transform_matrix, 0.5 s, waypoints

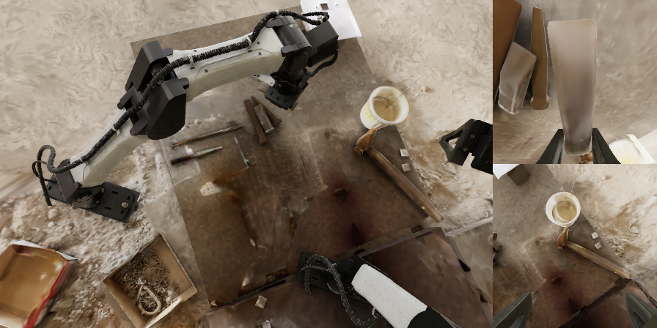R 271 -364 305, 46 0 -89, -1 -100 0, 93. L 381 -63 71, 12 -24 -96, 94 -27 18, 27. Camera 7 3 701, 27 -3 -96, 31 -94 11
right matrix: 0.887 -0.006 0.462 0.271 -0.006 -1.000 -0.002 -0.364 0.462 -0.001 -0.887 0.305; gripper: 0.093
left matrix: 0.306 0.945 0.118 0.381 0.931 -0.271 -0.243 -0.063 -0.198 0.184 -0.963 0.071; gripper: 0.027

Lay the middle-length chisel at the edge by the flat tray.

right matrix: 0.886 -0.006 0.463 0.271 -0.006 -1.000 -0.002 -0.364 0.463 -0.001 -0.886 0.305; gripper: 0.094
left matrix: 0.844 0.536 0.007 0.281 0.529 -0.832 -0.170 -0.029 -0.085 0.147 -0.985 0.070; gripper: 0.000
